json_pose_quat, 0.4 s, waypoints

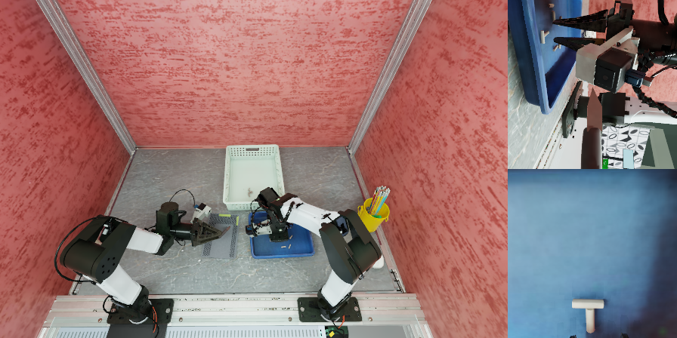R 246 -144 30, 6 3 -100, 99 9 6, 24. L 218 65 103, -5 -99 -14, 2 -14 99, 10. Camera -133 -58 888, 64 -1 -77, -1 -100 0
{"right": {"position": [0.246, -0.144, 0.030], "rotation": [0.010, 0.674, 0.738, 0.031], "gripper": 0.024}, "left": {"position": [0.218, 0.065, 0.103], "rotation": [0.656, 0.754, -0.012, -0.025], "gripper": 0.010}}

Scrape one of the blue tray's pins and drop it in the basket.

{"right": {"position": [0.243, -0.146, 0.020], "rotation": [0.004, 0.683, 0.730, 0.013]}, "left": {"position": [0.217, 0.065, 0.103], "gripper": 0.000}}
